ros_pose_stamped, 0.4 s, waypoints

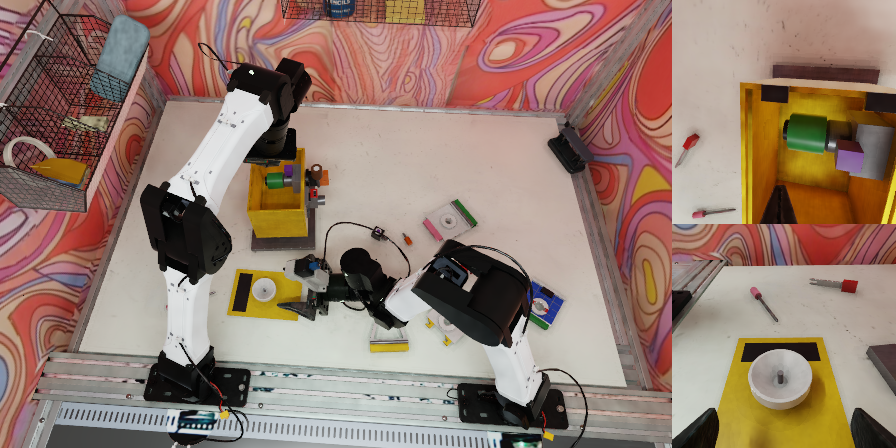R 195 149 48, 3 97 -25, 100 -3 -1, 78. L 415 202 184, 19 23 -95, 15 -97 -21, 0. Camera -87 24 853, 48 3 -88, 6 -100 0
right_pose: {position: {x: 0.1954, y: 0.1492, z: 0.0478}, orientation: {x: -0.570, y: -0.548, z: -0.438, w: 0.428}}
right_gripper: {position: 0.0776}
left_pose: {position: {x: 0.4148, y: 0.2022, z: 0.1844}, orientation: {x: -0.987, y: -0.063, z: -0.101, w: 0.111}}
left_gripper: {position: 0.0000}

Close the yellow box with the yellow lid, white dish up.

right_pose: {position: {x: 0.1921, y: 0.1561, z: 0.0396}, orientation: {x: -0.570, y: -0.551, z: -0.436, w: 0.426}}
right_gripper: {position: 0.0779}
left_pose: {position: {x: 0.4148, y: 0.2023, z: 0.1843}, orientation: {x: -0.987, y: -0.063, z: -0.101, w: 0.111}}
